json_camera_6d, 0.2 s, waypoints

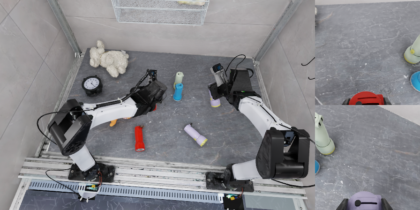R 267 -94 853, -24 -30 93, 92 -38 11, 36. L -23 -75 858, 6 -40 91, 99 10 -2, 37. Camera 840, 1 -50 -87
{"right": {"position": [0.267, -0.094, 0.853], "rotation": [-0.322, -0.874, -0.363, 0.917, -0.384, 0.111], "gripper": 0.036}, "left": {"position": [-0.023, -0.075, 0.858], "rotation": [0.087, -0.911, -0.404, 0.994, 0.104, -0.021], "gripper": 0.037}}

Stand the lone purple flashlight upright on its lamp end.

{"right": {"position": [0.266, -0.137, 0.849], "rotation": [-0.179, -0.769, -0.614, 0.963, -0.264, 0.050], "gripper": 0.000}, "left": {"position": [-0.020, -0.135, 0.853], "rotation": [0.022, -0.728, -0.686, 0.997, 0.062, -0.035], "gripper": 0.000}}
